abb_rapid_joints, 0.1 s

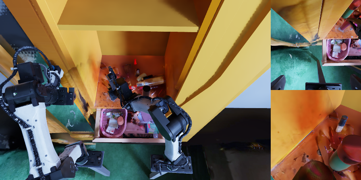R joints 43 107 60 18 1 0, 381 122 123, 65 59 -48, 67 -74 1, 29. L joints 22 63 92 -91 10 18, 192 278 319, 50 0 -87, 2 -100 1, 94. Camera -127 -37 895, 54 2 -84, 5 -100 2
T_ROB_R: MoveAbsJ [42.7,107.0,60.1,18.1,0.7,0.0], vmax, fine, tool0;
T_ROB_R: g_MoveTo 28.7;
T_ROB_L: MoveAbsJ [22.4,62.7,92.0,-91.3,10.5,18.3], vmax, fine, tool0;
T_ROB_L: g_MoveTo 94.0;

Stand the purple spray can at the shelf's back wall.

T_ROB_R: MoveAbsJ [42.5,96.4,63.5,9.0,4.1,1.7], vmax, fine, tool0;
T_ROB_R: g_MoveTo 17.9;
